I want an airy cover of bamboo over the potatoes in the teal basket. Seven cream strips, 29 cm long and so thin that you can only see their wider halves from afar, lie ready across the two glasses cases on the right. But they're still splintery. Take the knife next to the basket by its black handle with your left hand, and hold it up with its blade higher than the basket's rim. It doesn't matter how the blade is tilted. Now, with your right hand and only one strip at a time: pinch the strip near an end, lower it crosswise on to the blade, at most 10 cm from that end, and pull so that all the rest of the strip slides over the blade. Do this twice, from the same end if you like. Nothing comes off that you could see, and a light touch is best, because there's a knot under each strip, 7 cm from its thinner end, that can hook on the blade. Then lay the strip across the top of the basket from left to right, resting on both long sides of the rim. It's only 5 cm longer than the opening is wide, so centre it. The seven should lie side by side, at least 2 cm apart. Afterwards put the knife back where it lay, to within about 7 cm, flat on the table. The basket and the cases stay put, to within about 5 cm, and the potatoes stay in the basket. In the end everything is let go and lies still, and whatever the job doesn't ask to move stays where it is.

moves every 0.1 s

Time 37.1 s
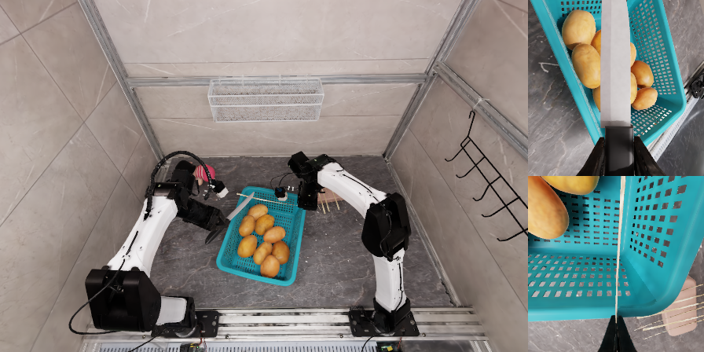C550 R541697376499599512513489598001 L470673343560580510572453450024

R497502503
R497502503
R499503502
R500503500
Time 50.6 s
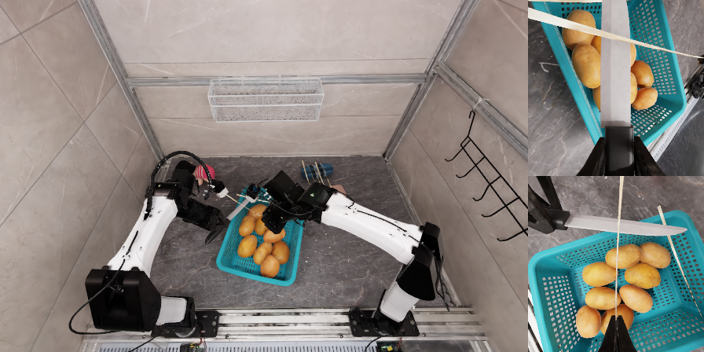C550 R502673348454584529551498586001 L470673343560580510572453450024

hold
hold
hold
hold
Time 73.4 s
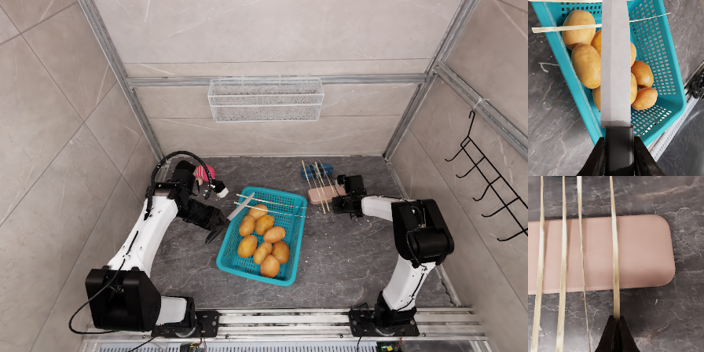C550 R580720393495583555599498513004 L470673343560580510572453450024

hold
hold
hold
R502485499502500500497
R503471499504500501497
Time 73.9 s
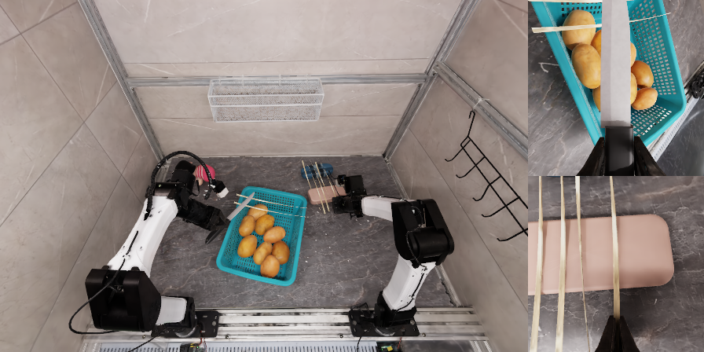C550 R581720393495583555599498512004 L470673343560580510572453450024

R498449493504497501497
R493429487505495501497
R487419482505494501497
R483419479504493500497
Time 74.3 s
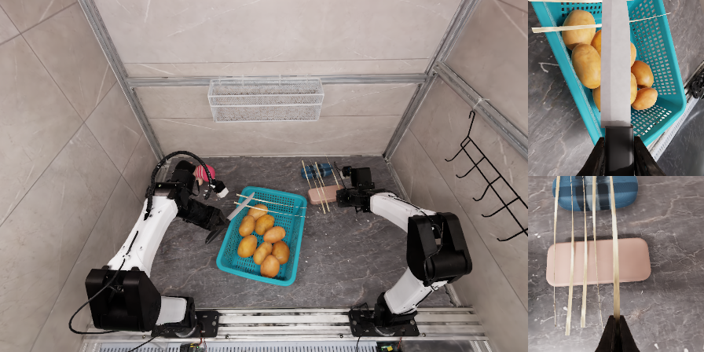C550 R580701391494579561599498513004 L470673343560580510572453450024

R472435471500489500497
R465449464497487499497
R462467462496486499497
R462477463496486498497
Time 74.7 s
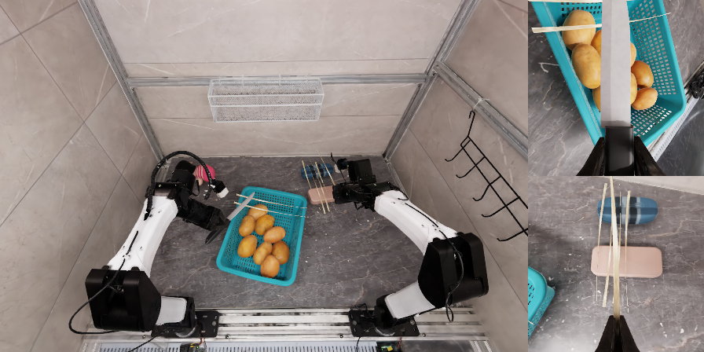C550 R569686383486579560597498525004 L470673343560580510572453450024

R463481466497486498497
R475484476498490499497
R475481478500490499497
R473480477501490500497
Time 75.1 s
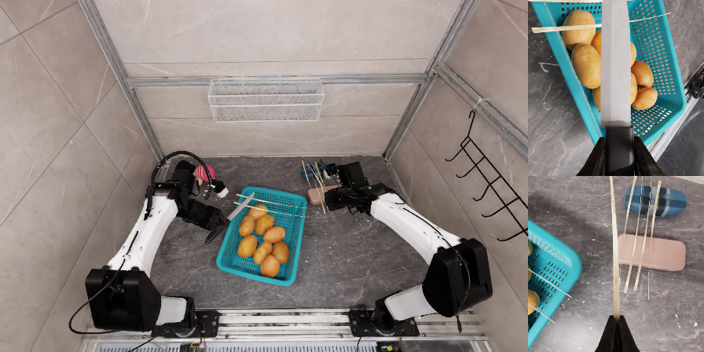C550 R560685375481582554594498535004 L470673343560580510572453450024

R464478473501488500497
R471479478502490500497
R473479479502491500497
R472479478502492500497
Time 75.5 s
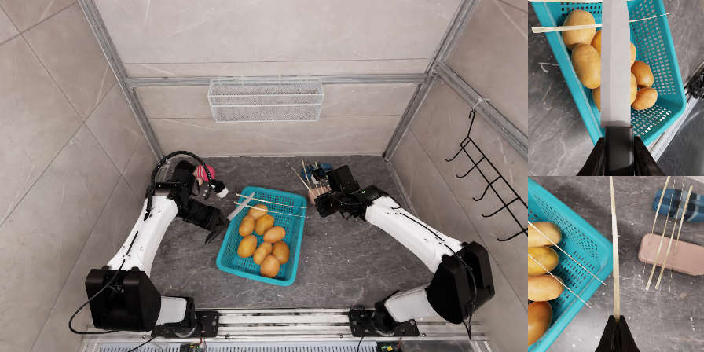C550 R550683369476582551589497546004 L470673343560580510572453450024

R466478474501490501497
R473478479502492501497
R475479479501492501497
R473479478501492501497
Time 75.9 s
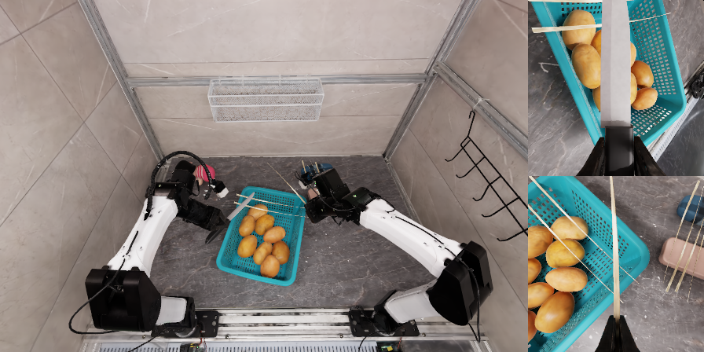C550 R539681362471583548583497555004 L470673343559580510572453450024

R466478474501490501497
R474482479501492501497
R475485479500493500497
R474488478499492499497
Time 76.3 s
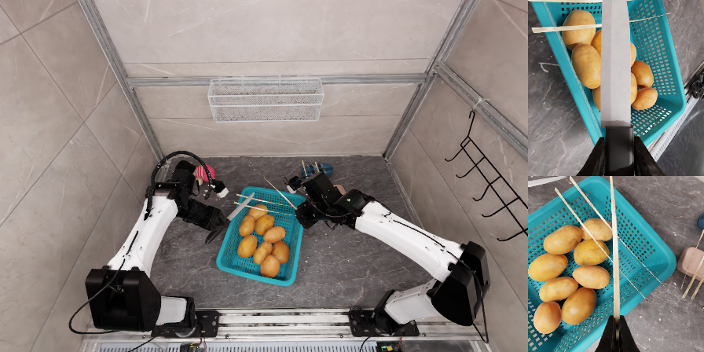C550 R530677356466582546578497563004 L470673343559580510572453450024

R466486474499490499497
R474488479499492500497
R474489481499492500497
R472489481499492499497
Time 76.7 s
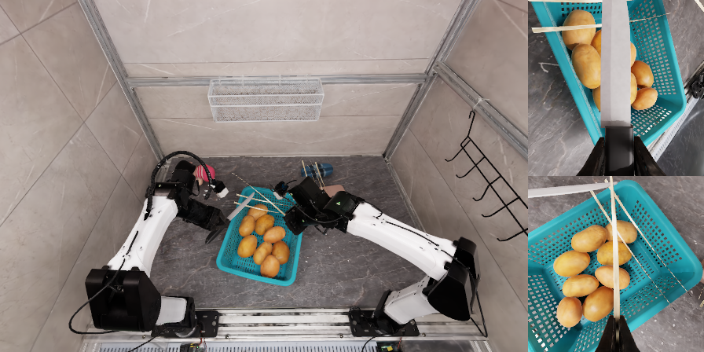C550 R520675349462583541571498571004 L470673343559580510572453450024

R467488480499490499497
R474489483500492500497
R481492493500495500497
R484494500
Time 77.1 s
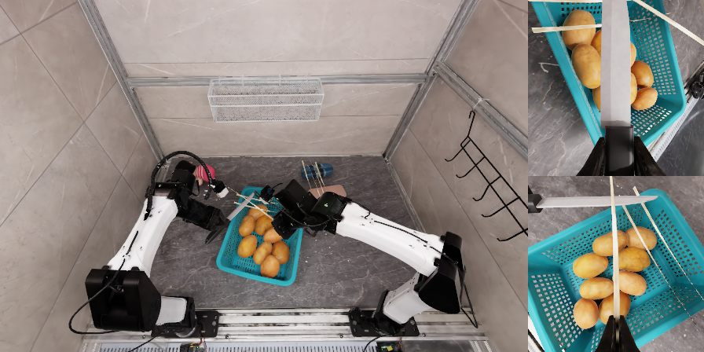C550 R511674346459583538565498576004 L470673343559580510572453450024

R483494504
R484494503
R487493501
R489492501500499500497
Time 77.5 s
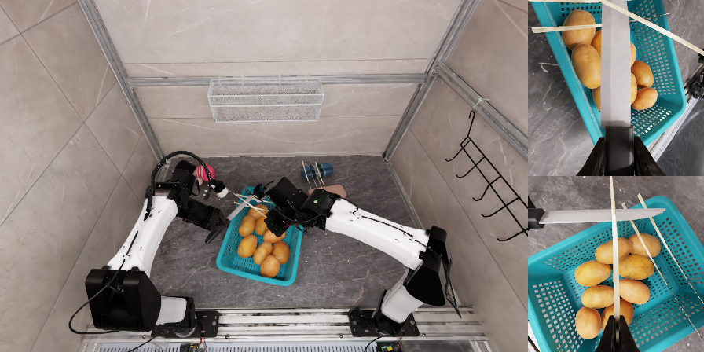C550 R506674348459583537565498576004 L470673343559580510572453450024

R491492500
R491493500
R492494499
R492494499
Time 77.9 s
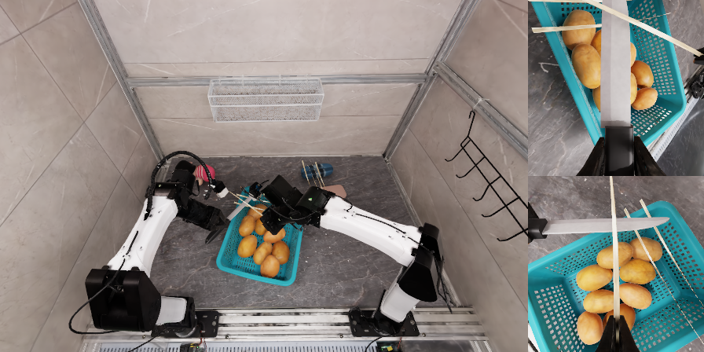C550 R503674349459584537565498576004 L470673343559580510572453450024

R495494498
R497493497
R499493496
R499493496
R499493497
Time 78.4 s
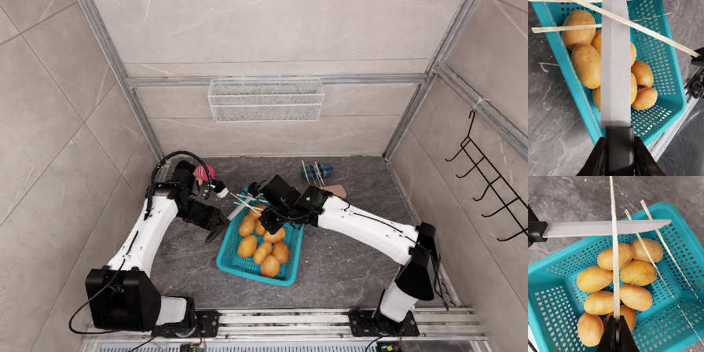C550 R502674349460584537565498576004 L470673343559580510572453450024

R499493497
R499493497
R500496498
R501498499
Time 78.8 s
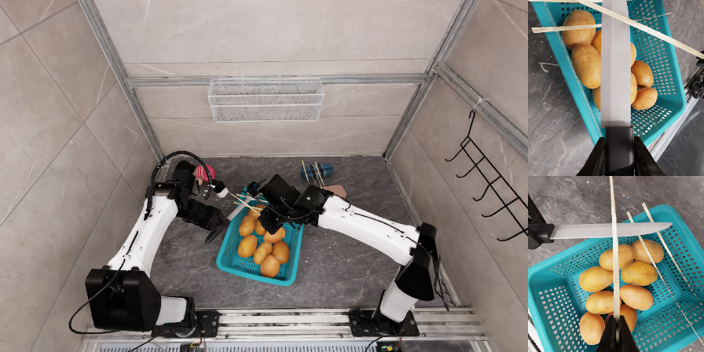C550 R502673348459584536564498577004 L470673343559580510572453450024

hold
hold
hold
R500498500
hold
hold
R500498500
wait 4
R496498503500499500507
